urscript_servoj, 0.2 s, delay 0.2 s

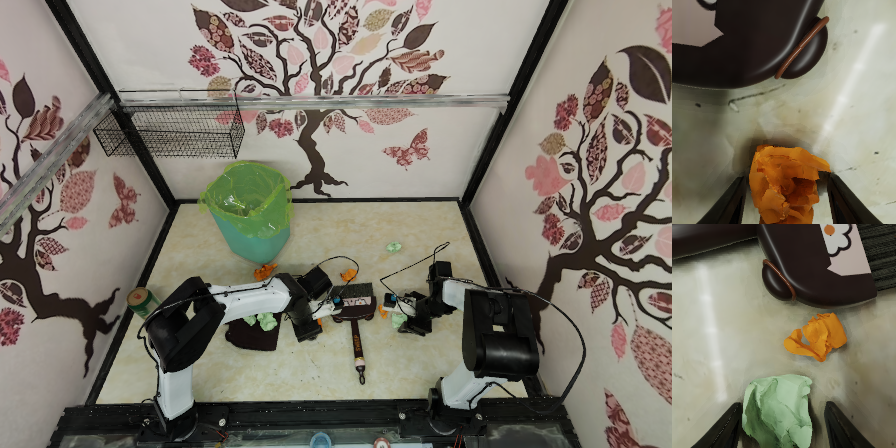R joints -7 93 40 -33 -29 -85, 250 -254 15, 10 47 -88, 98 -18 2, 61. L joints -49 111 69 -40 4 21, 234 20 15, 5 -13 -99, -94 -33 0, 59. Camera -127 -53 901, 65 -1 -76, -2 -100 0
servoj([-0.1174, 1.6255, 0.6993, -0.5847, -0.5014, -1.4861]) # right
rq_move(88) # right
servoj([-0.8625, 1.9407, 1.2060, -0.6943, 0.0658, 0.3684]) # left
rq_move(93) # left

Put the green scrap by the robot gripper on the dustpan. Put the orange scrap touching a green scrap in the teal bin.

servoj([-0.1153, 1.6307, 0.6981, -0.5888, -0.5027, -1.4815]) # right
rq_move(255) # right
servoj([-0.8631, 1.9435, 1.2049, -0.6873, 0.0655, 0.3644]) # left
rq_move(255) # left
